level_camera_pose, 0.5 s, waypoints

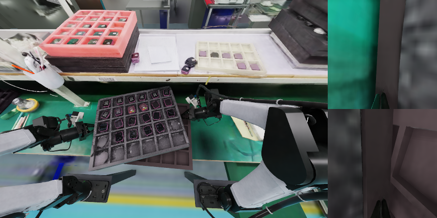R 92 509 229, -83 55 7, 56 82 14, 0. L -370 512 172, 65 56 51, 55 -81 18, 0. Camera 567, -1 88 48, 100 1 0
R523627307417555507556582514000 L408628293565556551555419518000

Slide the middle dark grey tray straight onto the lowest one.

R527623292413548512549586512000 L426623299584543533544410504000
